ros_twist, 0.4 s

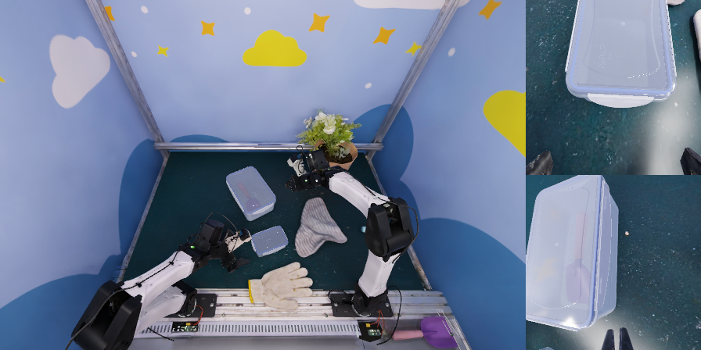R 423 -68 143, 33 59 -73, 48 -78 -41, 0. L 180 121 47, 27 -65 -71, -91 -40 2, 92. Camera -124 52 876, 64 -1 -77, 0 -100 1

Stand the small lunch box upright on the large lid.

right_twist: {linear: {x: 0.000, y: 0.000, z: 0.000}, angular: {x: 0.00, y: 0.00, z: 0.00}}
right_gripper: {position: 0.000}
left_twist: {linear: {x: 0.000, y: 0.000, z: -0.001}, angular: {x: 0.00, y: 0.00, z: 0.00}}
left_gripper: {position: 0.093}
